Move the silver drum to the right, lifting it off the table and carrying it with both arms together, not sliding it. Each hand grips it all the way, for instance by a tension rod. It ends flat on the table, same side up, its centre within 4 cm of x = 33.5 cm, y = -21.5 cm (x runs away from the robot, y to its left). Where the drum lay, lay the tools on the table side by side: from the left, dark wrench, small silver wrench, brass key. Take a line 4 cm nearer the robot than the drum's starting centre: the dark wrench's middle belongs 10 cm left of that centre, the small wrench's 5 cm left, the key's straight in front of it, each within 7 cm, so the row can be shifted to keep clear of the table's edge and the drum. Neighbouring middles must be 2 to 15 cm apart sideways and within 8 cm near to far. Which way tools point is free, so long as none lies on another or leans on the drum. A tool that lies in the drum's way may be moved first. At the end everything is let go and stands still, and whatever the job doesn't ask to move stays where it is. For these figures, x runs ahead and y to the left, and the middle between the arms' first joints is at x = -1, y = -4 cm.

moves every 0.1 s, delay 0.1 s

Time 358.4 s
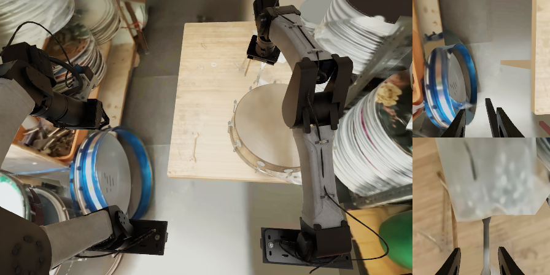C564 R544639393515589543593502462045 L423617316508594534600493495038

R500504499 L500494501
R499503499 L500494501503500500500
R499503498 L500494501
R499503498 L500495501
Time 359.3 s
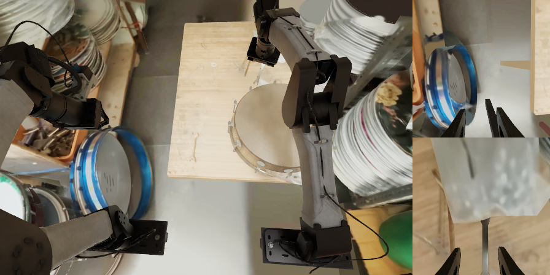C564 R544641393515589543593502462046 L423617316508594535600493495038

R501509494497500501500 L500497501
R501507495497500501500 L500497501
R501510494496500500500
R501511494496500500500
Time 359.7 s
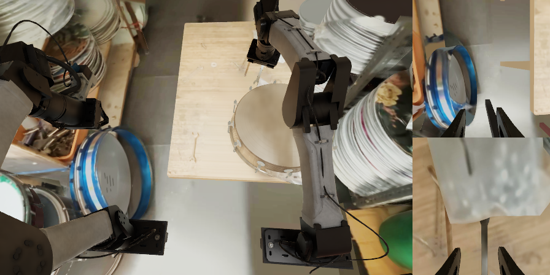C564 R544643392515590541593502462046 L423616316508593535600493495038

R501513494496500500500
R501511494497500500500
R501511494496500500500
R501512493496500500500
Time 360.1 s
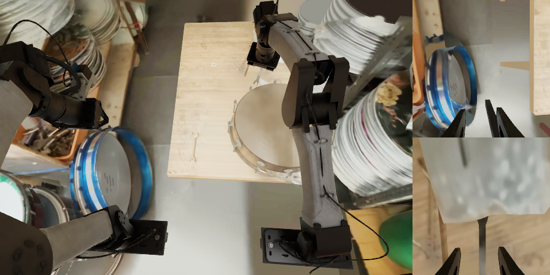C564 R545646391515591539592501462046 L423616316508593536600493495038

R501510495497500500500
R501510495
R501512495497500500500
R501513494496500500500
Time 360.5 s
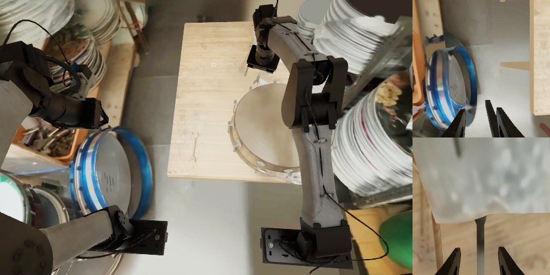C564 R545648390516592537592500462046 L423616316508593536600493495038

R500511495497500500500
R500511496497500500500
R500500500500500500500
hold
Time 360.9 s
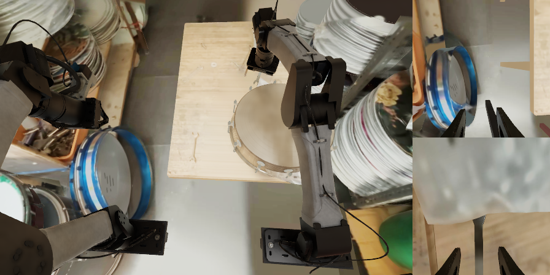C564 R545650390516592536592499462046 L423616317508593536600493495038

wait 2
R500503499499500500494
R500506498499500500494
R500506499499500500460
R500506498499500500460
R501506497498500500482
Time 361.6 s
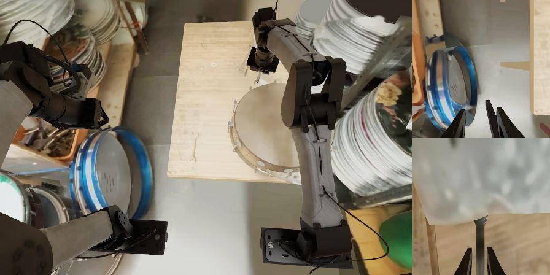C564 R545650390515592536592500462019 L423616317508593536600493495038

R501506497498500500482
R500506497498500500482
R500506497
R501506498
R501506498
R501506498
R501505498
R500505498
R500506498
R500506497
